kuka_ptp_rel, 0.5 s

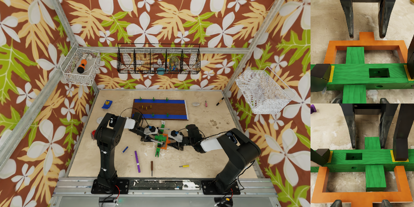R joints 29 99 28 31 -41 -30, 255 -37 26, 18 85 -50, 98 -21 0, 41. L joints -18 118 59 -22 61 79, 285 58 13, -20 -86 -48, -98 22 1, 41. Camera -109 64 874, 63 0 -78, 0 -100 1

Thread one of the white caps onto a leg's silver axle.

R: PTP_REL {A1 -9.01, A2 -9.94, A3 0.53, A4 -14.48, A5 -3.36, A6 -5.41}
R: GRIP(40.2)
L: PTP_REL {A1 5.89, A2 -0.95, A3 5.04, A4 -17.35, A5 0.27, A6 12.65}
L: GRIP(41.3)
